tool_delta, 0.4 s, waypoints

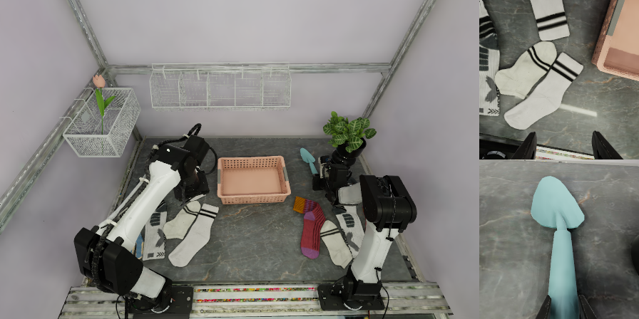R 356 851 603, -9 59 80, 99 1 10, 25. L -145 653 391, 0 98 20, 95 -7 29, 51. Camera 870, 0 77 64, 100 0 0

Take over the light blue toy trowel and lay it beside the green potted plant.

R496500499500499500475 L500500500500500500501
